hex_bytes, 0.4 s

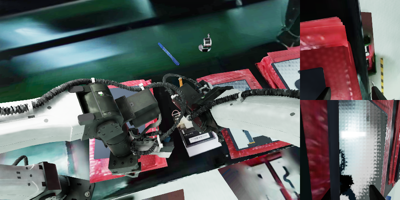R 205 534 231, 59 70 41, 70 -69 18, 42. L -82 485 70, 14 94 -30, 6 -31 -95, 51. Camera 564, -7 88 47, 100 8 0

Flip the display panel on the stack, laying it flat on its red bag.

7FA7877CA9177F68478C481564D7AD7FE8027FF725
